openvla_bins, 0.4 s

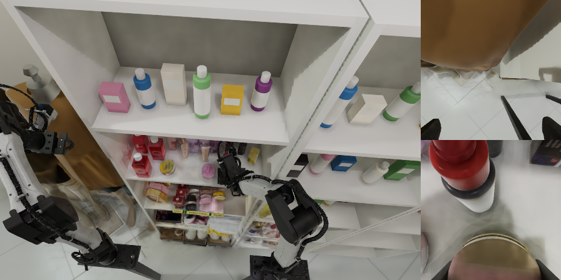R 87 150 1030, -2 0 100, 100 1 2, 69. L -508 13 770, 4 11 99, 100 7 -5, 94. Camera 1315, 2 -57 -82

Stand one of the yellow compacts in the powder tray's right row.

123 116 91 131 127 129 181 128 128 128 128 128 128 255
